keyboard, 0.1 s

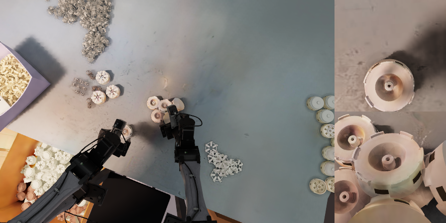R 18 857 56, -31 74 60, 93 10 36, 85. L -202 823 -22, 20 89 40, 90 0 -44, 82. Camera 897, 0 99 10, 100 0 0

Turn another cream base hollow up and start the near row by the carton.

-
